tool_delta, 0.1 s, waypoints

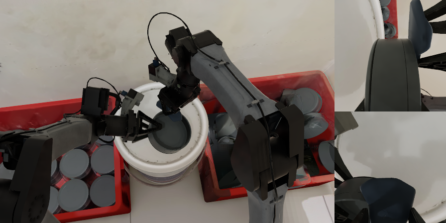R 12 610 312, -27 96 -10, 68 27 68, 47. L -34 634 255, 95 31 5, 31 -95 -5, 43. Camera 718, 0 90 44, 100 0 0

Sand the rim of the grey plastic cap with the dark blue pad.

R486516504498498507457 L505499498502502501457
